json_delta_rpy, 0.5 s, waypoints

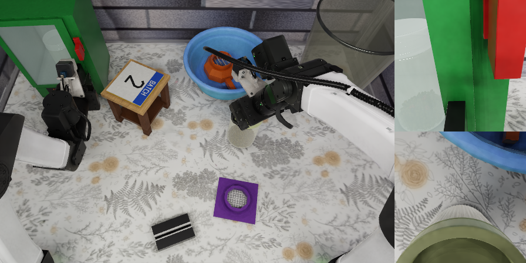R 380 -141 128, 34 20 -92, 50 -87 0, 81. L 487 298 125, 99 13 -11, 12 -99 -8, 38. Camera -3 -2 709, 49 -2 -87, 0 -100 2

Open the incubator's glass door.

{"right": {"position": {"x": -0.2, "y": -0.1, "z": 0.1}, "grip": 0.53}, "left": {"position": {"x": 9.9, "y": 1.8, "z": -3.2}, "rotation": {"roll": -4.0, "pitch": -0.8, "yaw": 0.0}, "grip": 0.41}}
